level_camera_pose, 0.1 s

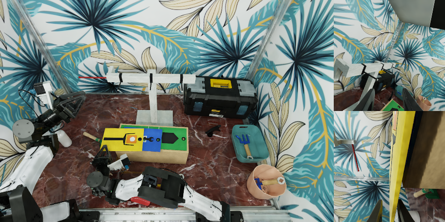R -263 747 370, -9 0 100, 6 100 0, 23. L -293 472 437, 77 -30 56, 44 -39 -81, 43. Camera 896, 1 78 62, 100 -2 0
R434687343491500600506600500023 L427618359577470556544461419043

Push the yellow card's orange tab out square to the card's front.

R433689342489501599506600500024 L427618359577470557544462419044
